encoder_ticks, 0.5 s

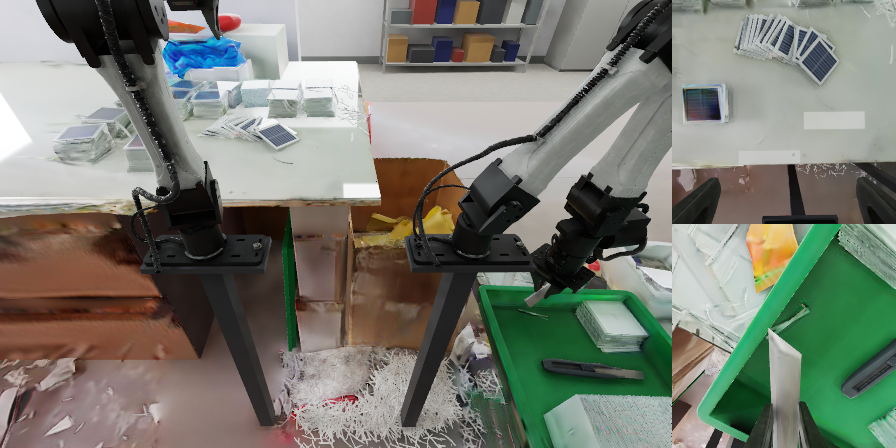R joints -84 122 28 8 -4 -27, 33 -445 643, 7 -6 -100, -84 -54 -3, 17. L joints 12 78 97 -84 7 11, 276 270 1091, 45 -2 -89, -1 -100 2, 94. Camera -413 4 1205, 77 0 -64, 0 -100 0
1094,3439,2364,2141,2004,1743,17,2190,2930,3155,1094,2127,2174,94

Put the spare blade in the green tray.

1013,3438,2350,2199,2035,1987,0,2190,2930,3155,1094,2127,2174,94
